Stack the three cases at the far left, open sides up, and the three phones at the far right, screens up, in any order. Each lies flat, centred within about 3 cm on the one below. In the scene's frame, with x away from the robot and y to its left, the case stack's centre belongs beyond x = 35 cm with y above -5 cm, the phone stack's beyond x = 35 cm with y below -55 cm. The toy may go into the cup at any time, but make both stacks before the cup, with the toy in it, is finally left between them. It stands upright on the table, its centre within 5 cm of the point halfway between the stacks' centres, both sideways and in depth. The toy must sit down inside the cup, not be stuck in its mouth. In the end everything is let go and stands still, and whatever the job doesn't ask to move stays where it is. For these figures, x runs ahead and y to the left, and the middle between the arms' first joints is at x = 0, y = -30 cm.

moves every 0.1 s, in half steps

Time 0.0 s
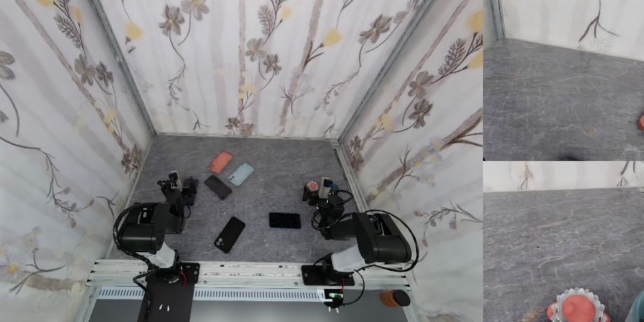C553 R597701371502528596600502498095 L438698377484522596598493518096

R469534471478476498500
R438566442456454499500
R423558420450434496500
R421542409451424495500
R427530408452418491500
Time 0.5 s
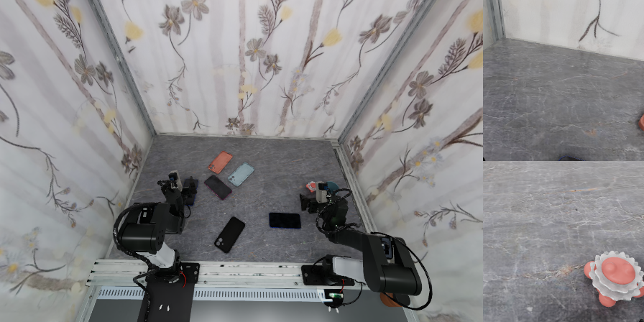C553 R589705362479546586597501523095 L438698377484522596598493518096

R426520413453414489500
R428512419455410483500
R432512415456410481500
R436514413457410477500
R439516412458412475500
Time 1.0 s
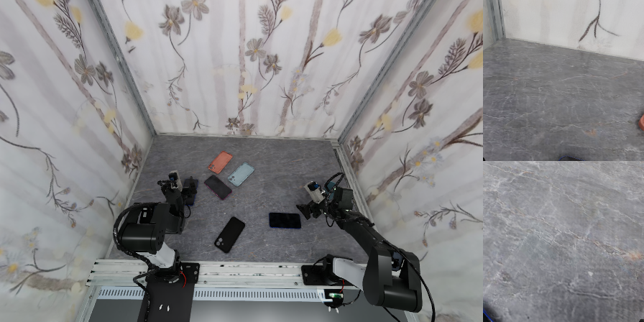C553 R580704353453568557575497566095 L438698377484522596598493518096

R440518414462414471500
R439516412466412469500
R439516415471416465500
R446518420475420463500
R451524426481430465500
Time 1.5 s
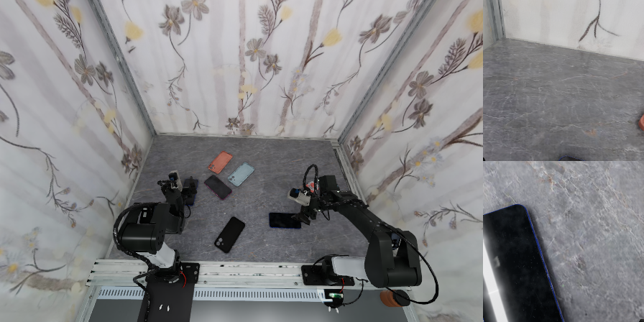C553 R568706342449584519531497595095 L438698377484522596598493518096

R456526433487438467500
R471534442488454476500
R484538452487466480500
R499528469487480487500
R503518477489490491500
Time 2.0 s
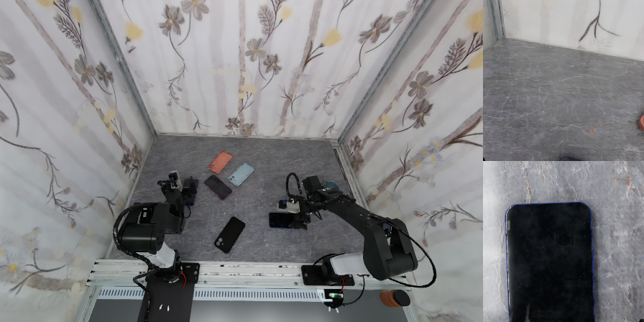C553 R562712336458590504505498600095 L438698377484522596598493518096

R503508480491494495500
R500504480491496498500
R500502480491496498500
R500502480490496500500
R500502480491496498500
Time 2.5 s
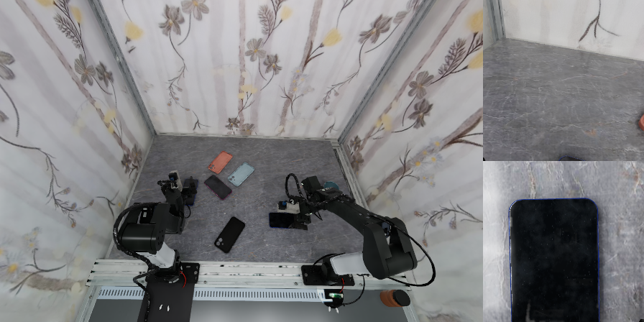C553 R563712335459591503504498600095 L438698377484522596598493518096

R499502484493498499500
R499500492
hold
hold
hold
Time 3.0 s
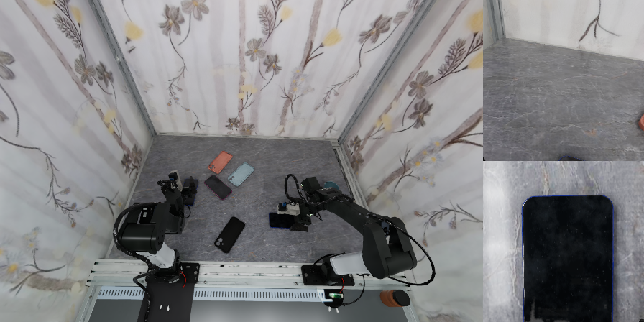C553 R563712333460591500503502600095 L438698377484522596598493518096

R498496503
R498496503
R498496503
R498498503
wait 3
R488510509503500502500
R481522515505500504500
R477536513
R481544505502498501500
R489546494
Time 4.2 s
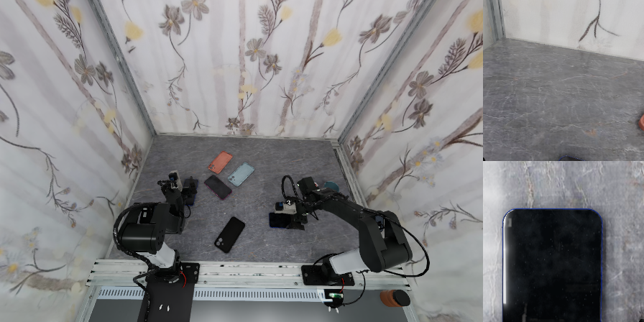C553 R560716336458591501501499600095 L438698377484522596598493518096

R496544489497500500500
R501536488
R503532487496502499500
R503524487
R503518487
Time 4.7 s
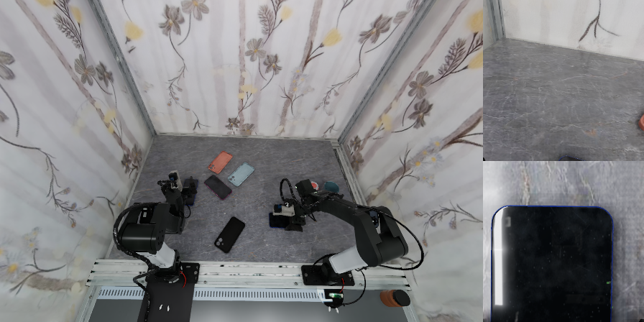C553 R560720336458591501500499600095 L438698377484522596598493518096

R503514487
R504514485
R502514484494502498500
R502514484494502498500
R504512485
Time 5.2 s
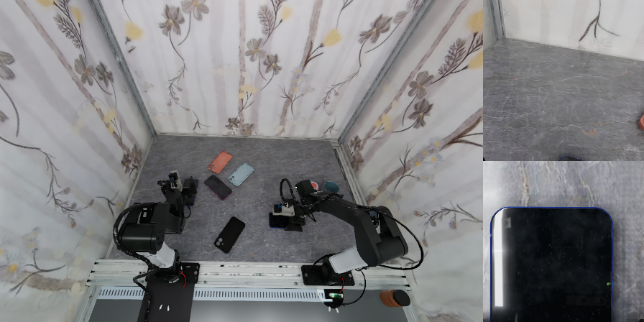C553 R559721335458591501501499600095 L438698377484522596598493518096

R505512486
R505512486
R505512486
R507512488
R508512486495500496500
R508512486495500496500
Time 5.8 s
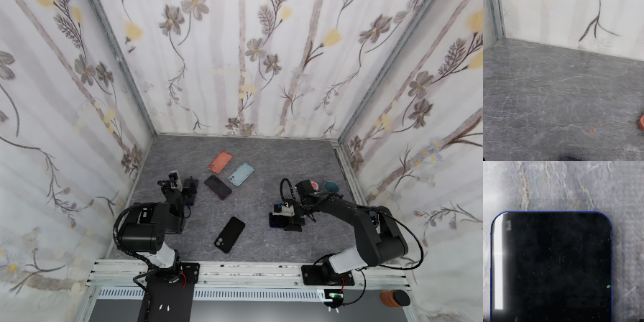C553 R559721335457590501501499600095 L438698377484522596598493518096

R508504486496500495469
R510498487495500494469
R514498478491502493483
R516500472487502490494
R515476484487514490494
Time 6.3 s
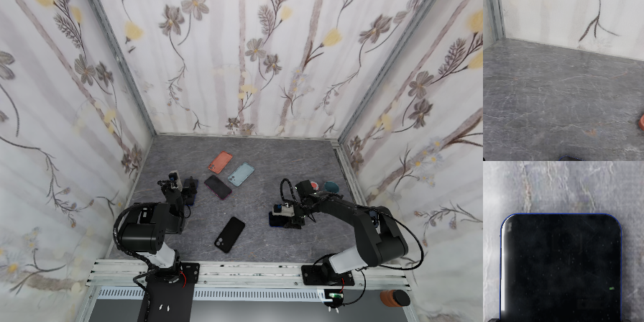C553 R559720335456590501502500600071 L438698377484522596598493518096

R515452494489524491494
R505426546493548492504
R488404607505568494490
R473408656512588494490
R469428668511600496504
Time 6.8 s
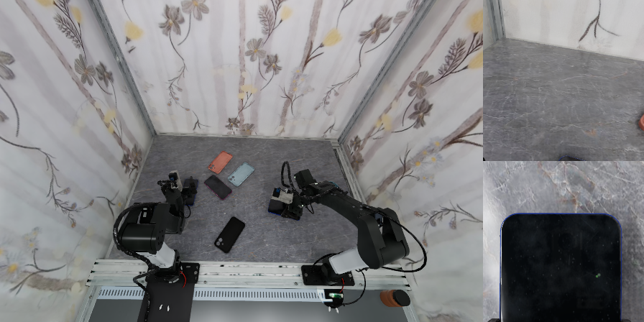C553 R557710344461592508528503596071 L438698377484522596598493518096

R479458658502608497500
R487466657502610497500
R504460662510612497500
R517452665515612497500
R543452657518614496500
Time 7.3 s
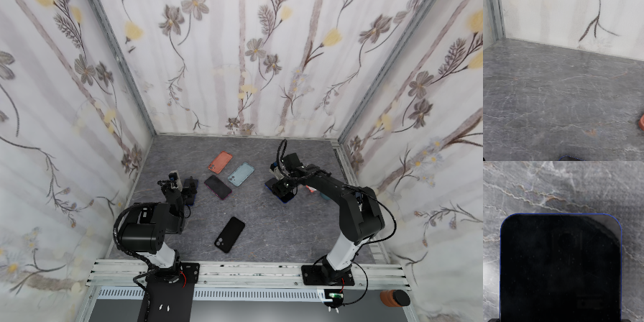C553 R554709372479594526583503556071 L438698377484522596598493518096

R565456649516614495500
R594460631514614495490
R621462619514614495504
R640464610515612494500
R645466607515606494500
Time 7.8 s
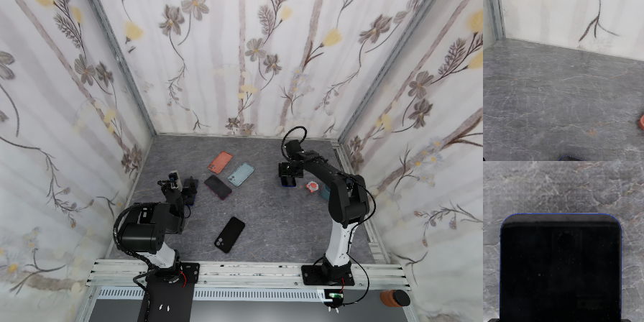C553 R569708394503594533600499494071 L438698377484522596598493518096

R636474605518592493500
R628482599519580495500
R597498570515560494500
R570508549512542491490
R543496533512526491490
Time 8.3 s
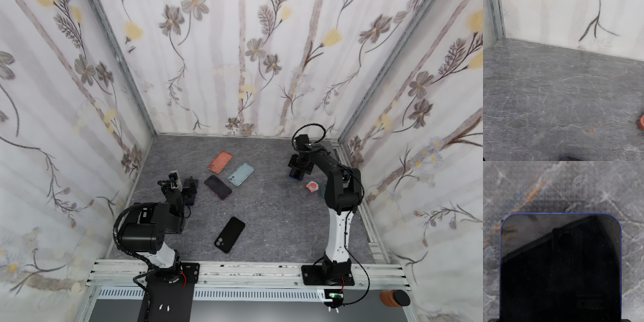C553 R587715405517594529589497455071 L438698377484522596598493518096

R528478529513516493504
R521462532516510492500
R520456533516508492500
R519454537519506492500
R520452543522506492500
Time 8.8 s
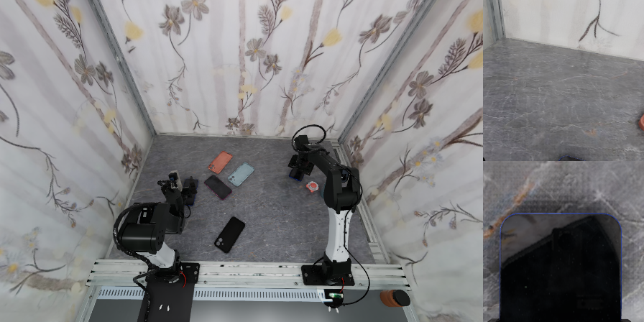C553 R588715406518594528587497452071 L438698377484522596598493518096

R516476535518504493500
R514496528515504494500
R513510523512504494500
R512522517509504495500
R514526511505502494500
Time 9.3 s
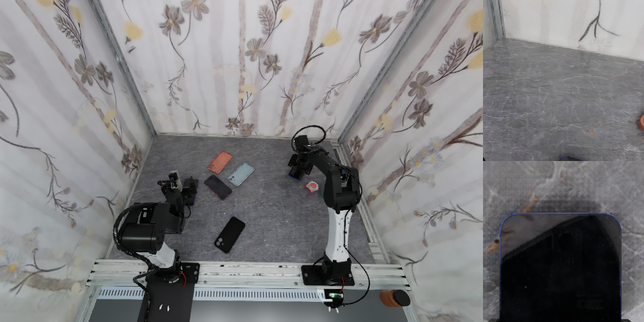C553 R588716408519593532587499451071 L438698377484522596598493518096

R513524513505502494500
R513514513508502493500
R513508513508502493500
R513506510506502495490
R514504505504502495490
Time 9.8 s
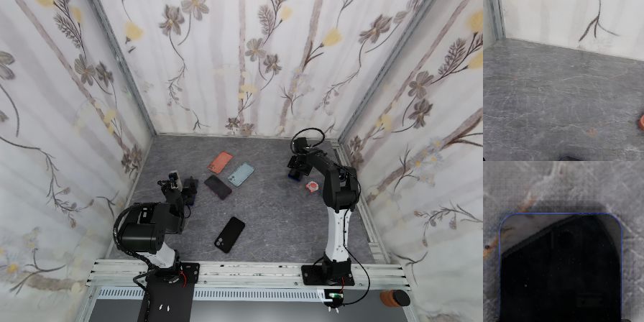C553 R589720409520592533587499451071 L438698377484522596598493518096

R512504504504502495504
R510504503
R512504501
R512502501
R510502500
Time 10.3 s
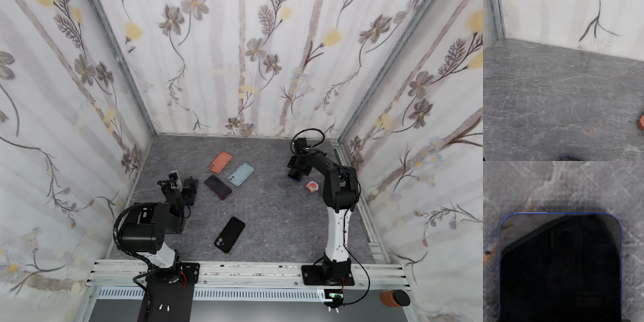C553 R589720409521592534587499450071 L438698377484522596598493518096

R508500499
R507500498
R507500498
R504500498
hold
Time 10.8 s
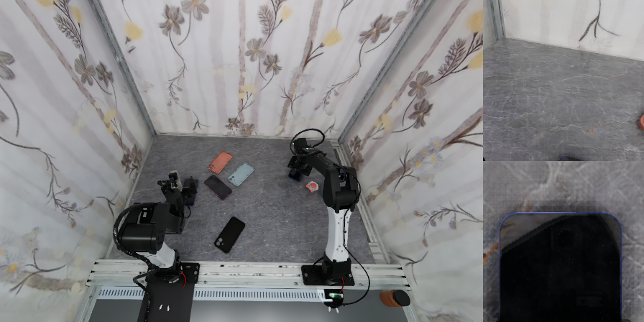C553 R590720409522591534587498450071 L438698377484522596598493518096

hold
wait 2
R503498492496500499524
R505498486493502499524
R499472479494500498516
R488448470494498498500
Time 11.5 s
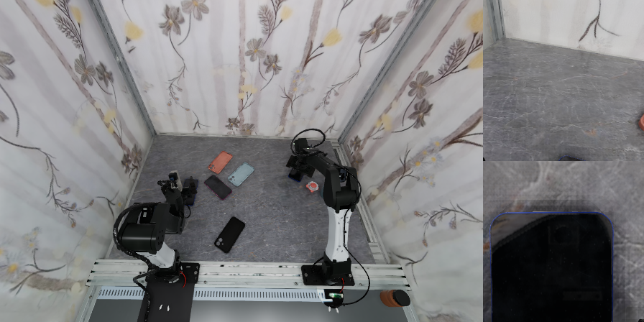C553 R591720408523592532586496449094 L438698377484522596598493518096

R457410467500488497500
R428372472508480499500
R371370497518464499500
R329386515524450498500
R307420530526442500500
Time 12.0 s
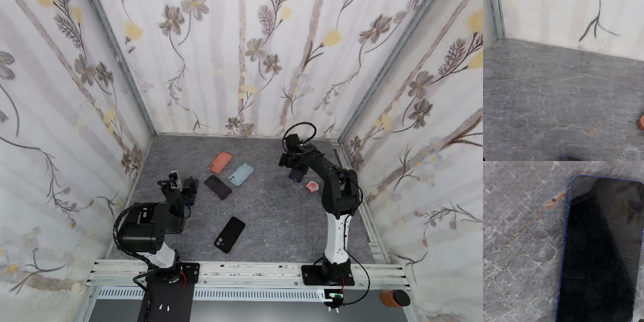C553 R577708404520591535592495461094 L438698377484522596598493518096

R303444535524438501500
R309458534526436502500
R308472536526434502500
R303482517525430504500
R294480505527426508500
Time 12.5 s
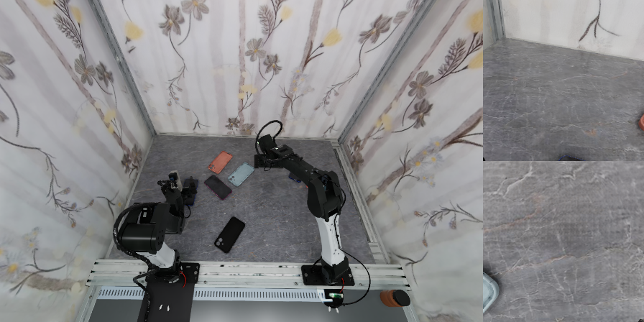C553 R538704405503587550600494505094 L438698377484522596598493518096

R291474485526426512500
R290466477528426516500
R295468461527430518500
R298468450525432520500
R303472441523436520500
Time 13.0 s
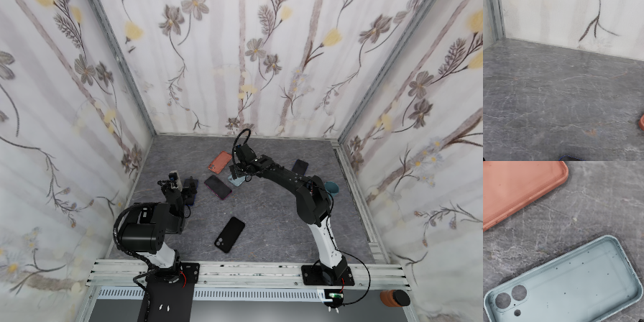C553 R504704394477582553589495545094 L438698377484522596598493518096

R308480435520440520500
R322490443517448521500
R337490452517456523500
R378500469514468521500
R413508481511476519500
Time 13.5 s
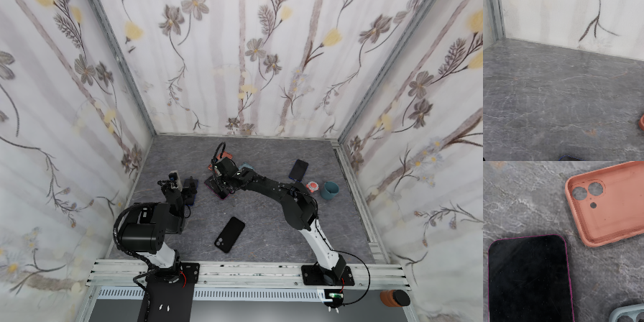C553 R480711382461579548574496567094 L438698377484522596598493518096

R441496495508484516500
R454486500508488516500
R462482501506492515500
R464480500506492515500
R466482499505492514500
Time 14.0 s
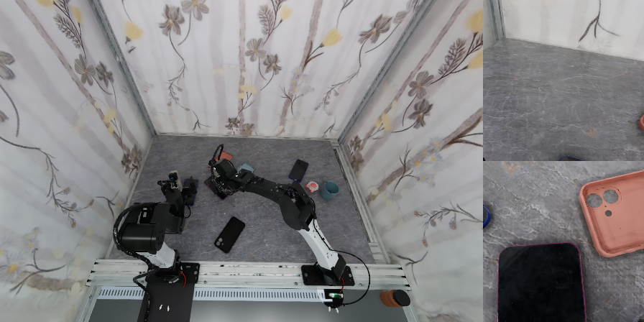C553 R478711382458577548573496569094 L438698377484522596598493518096

R467484497504492511500
R471486498503494510500
R477490497502496507500
R481488498504496505500
R486486499504498505500
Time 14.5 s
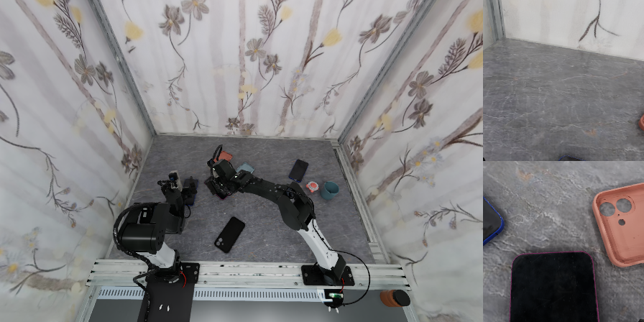C553 R475712382455575548571498571094 L438698377484522596598493518096

R490484503
R496486505
R499490504
R503494502
R504498501
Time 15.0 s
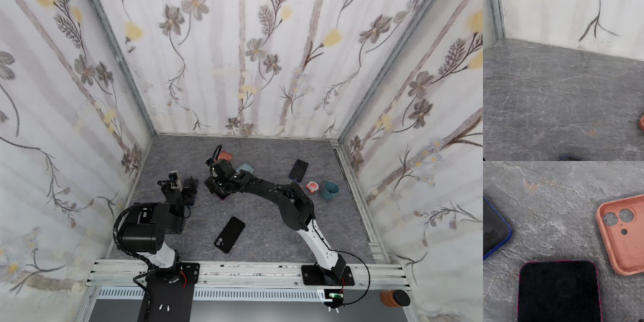C553 R473710382453574548570499571094 L438698377484522596598493518096

R504498501
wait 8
R500514500500496500500
R497528498502492501500
R498542496502492501500
R499552492500492500500
R498550493498494499500
R496546495
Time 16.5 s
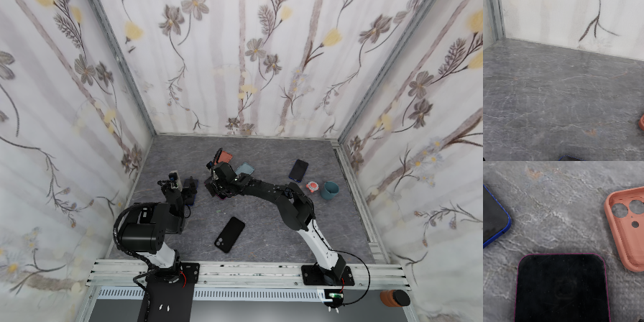C553 R474714381451573548569498573094 L438698377484522596598493518096

R498546496
R502556494495496496500
R502554494495496496500
R502548494495496496500
R504542495496496495500
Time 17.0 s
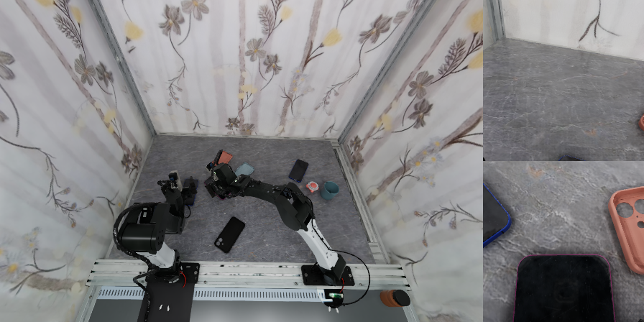C553 R473716381450572548568499573094 L438698377484522596598493518096

R504538495496498495500
R504538495496498495500
R504538495495498496500
R504536495495498496500
R504526495
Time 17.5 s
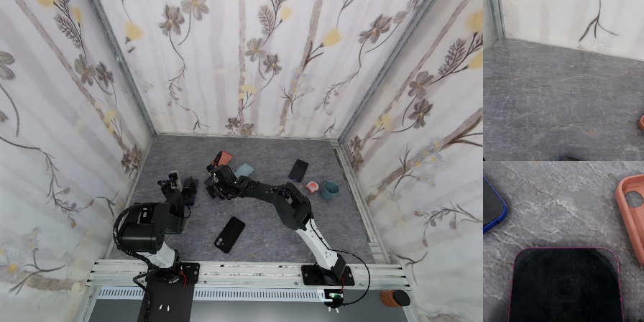C553 R473720381451573547568499574094 L438698377484522596598493518096

R501510498
R503504500
R503504500
R503504500
R503504500
R503504500
R503504500
R503504500
R503504500
R503504500
R503504500
R503504500
R503504500
R503504500
R503504500
R503504500
R503504500
R503500500500500497469
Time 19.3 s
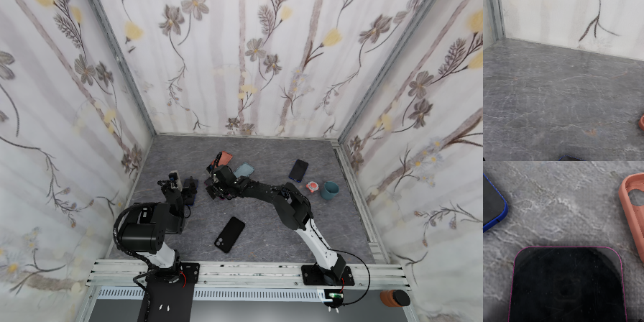C553 R473720381450573546567499574087 L438698377484522596598493518096

R503496500500500497469
R506502495498500496484
R509506492495500494494
R513486490493502492493
R516466489493502489493
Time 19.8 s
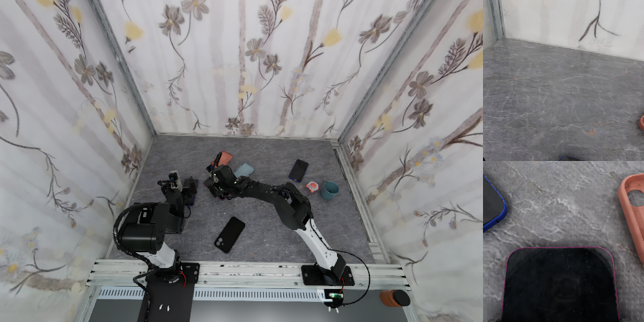C553 R473720381450574546567499574071 L438698377484522596598493518096

R522414502498508496490
R523362513503514502490
R571354529505526506504
R612348548510540510500
R645356561515552514490
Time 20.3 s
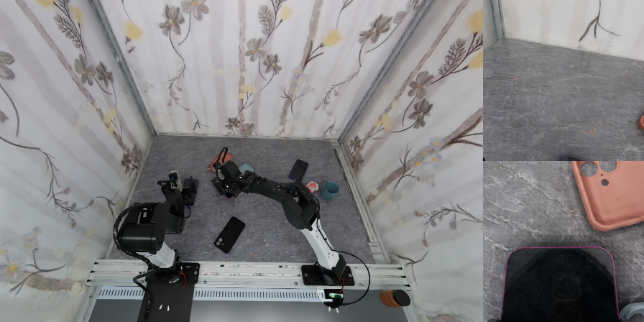C553 R487715382461580546574498567071 L438698377484522596598493518096

R658372567516558515490
R654392563516562515504
R646406560519564515500
R639408559521564516490
R640406560523566516490
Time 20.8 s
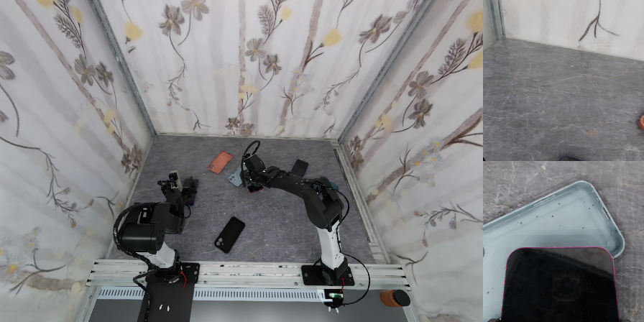C553 R521712390485582555594494535071 L438698377484522596598493518096

R644402566526568515504
R647402568527570514500
R647406565527570511490
R649412562525568510490
R651416556524564508504
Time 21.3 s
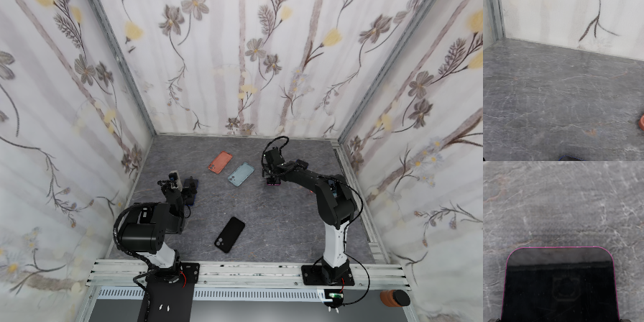C553 R552710401509580560600493493071 L438698377484522596598493518096

R654418553524562506500
R652422555524558506490
R647424558525554504490
R628432561525546504504
R612442561526540502500
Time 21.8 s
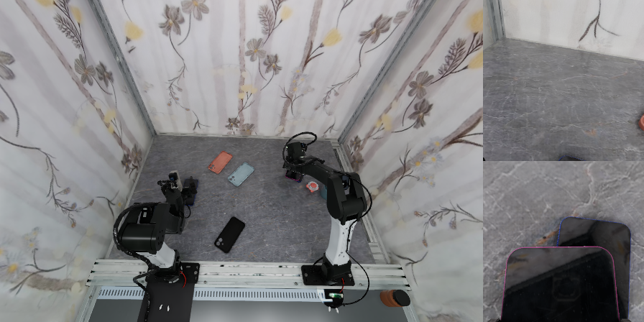C553 R584709408529578556592494460071 L438698377484522596598493518096

R575470547520530500490
R547494534514522498490
R520482530516512499504
R504460534520508500500
R497442533523506500490
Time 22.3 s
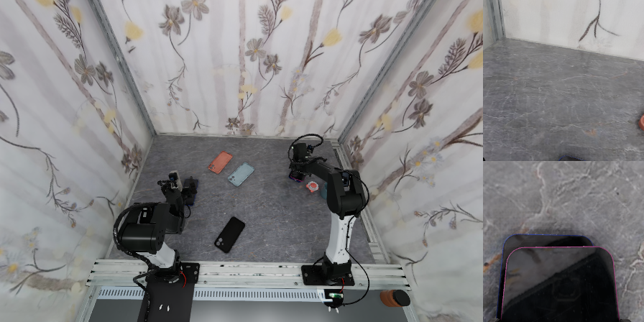C553 R593715409535579551588492452071 L438698377484522596598493518096

R496440532523506500490
R496438535524506501504
R495436539526506500500
R496456535523504500490
R497474530520504500490
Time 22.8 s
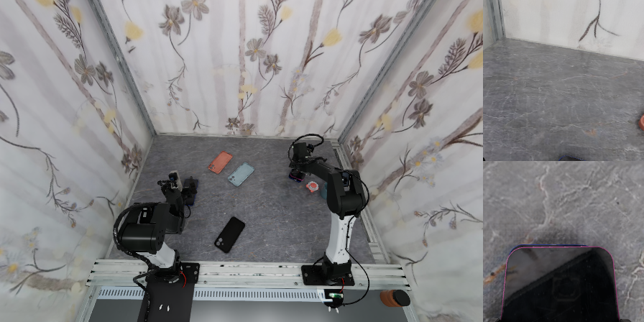C553 R593714411535577554587495451071 L438698377484522596598493518096

R499490524517504501504
R499506517513504500500
R498516509508504499490
R499514507507504498490
R499506507507504498504
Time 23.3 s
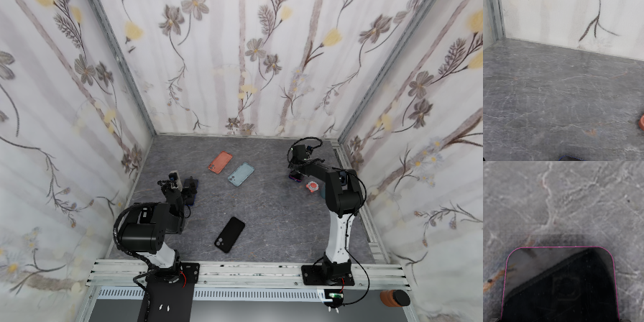C553 R592718412535576555587496451071 L438698377484522596598493518096

R499498507508504499500
R499498504507502498490
R500496503
R499496502504502498504
R499496502
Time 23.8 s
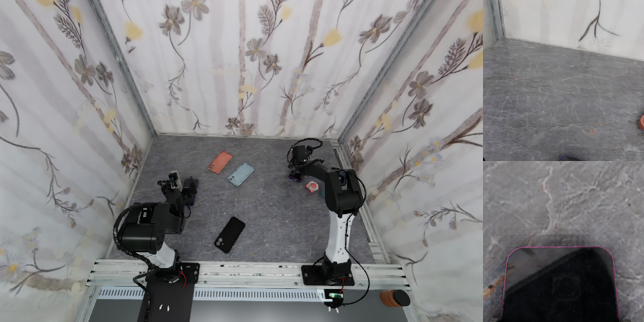C553 R593718413535574557587497450071 L438698377484522596598493518096

R499496502501502498490
R499496502
R499496502501502498504
R499496502
R499496502503502500490
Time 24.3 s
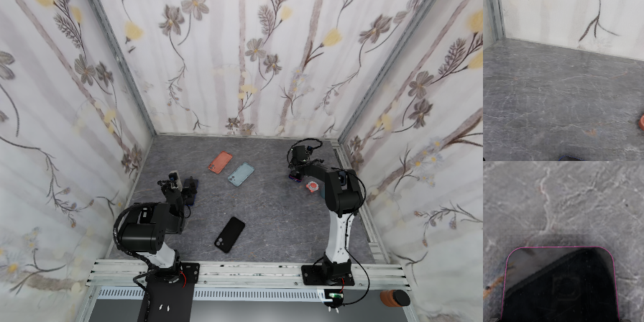C553 R593718413536574557586496449071 L438698377484522596598493518096

R496496502
R496496502502500501504
R499496502
R499496502502500501490
R499496502
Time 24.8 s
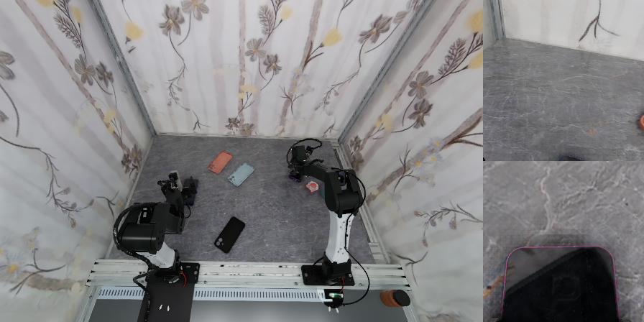C553 R593718413537574557586497449071 L438698377484522596598493518096

R499496502500500500504
R499496502
R499496502500500500490
R499496502
R499496502500500500504
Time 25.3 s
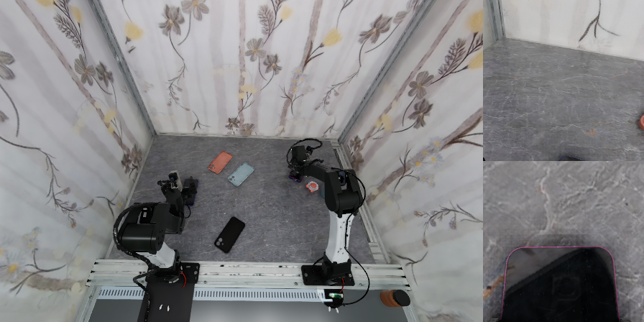C553 R593718413537574557586497449071 L438698377484522596598493518096

R499496502
R499496502500500500490
hold
R500496503500500500504
R500496503
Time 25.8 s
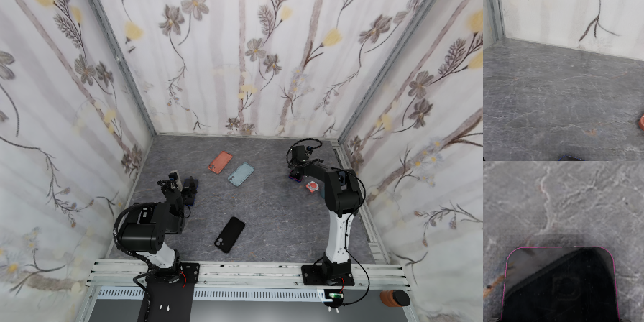C553 R593718413537574556586496449071 L438698377484522596598493518096

R500496503502500501490
hold
R500498503503500500504
R501498498500500500525 L508544483468506498500
R502498494498500499524 L514590465440512496500
